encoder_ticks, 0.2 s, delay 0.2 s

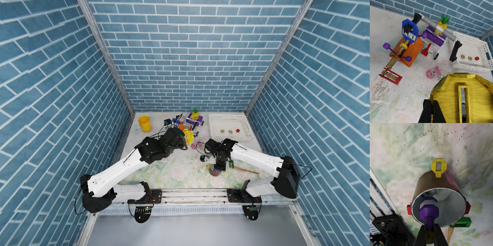R joints 48 80 60 -72 2 -27, 147 -148 106, -1 -5 -100, 97 -25 0, 12. L joints -57 66 78 -56 -28 -53, 230 102 310, 74 -27 -62, -2 -93 37, 4. Camera -138 74 864, 65 -1 -76, -1 -100 1
2592,2960,2730,1224,2070,1738,12,1405,2797,2931,1409,1730,1447,4

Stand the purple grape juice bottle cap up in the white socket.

2597,2963,2710,1253,2073,1742,0,1405,2797,2931,1409,1730,1447,0
